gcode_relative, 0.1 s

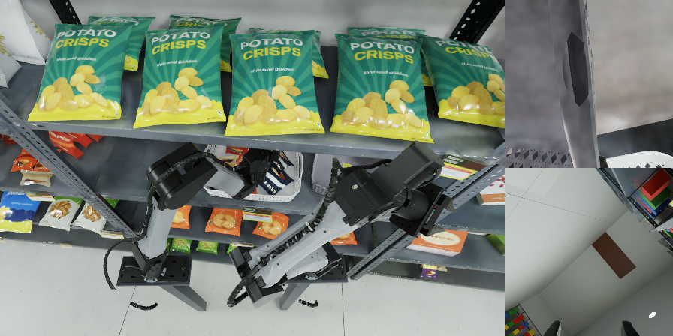R 10 -438 358, -11 -87 -47, 64 -43 63, 39. L 404 -126 163, 95 -29 -5, -30 -95 -7, 3. Camera -197 -61 865, 55 0 -84, -1 -100 -1

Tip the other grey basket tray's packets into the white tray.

T1 G91 G1 X0.0 Y0.0 Z0.0 A0.0 B0.0 C0.0 S39.7
T2 G91 G1 X5.4 Y13.3 Z3.6 A-1.2 B0.1 C0.4 S0.0
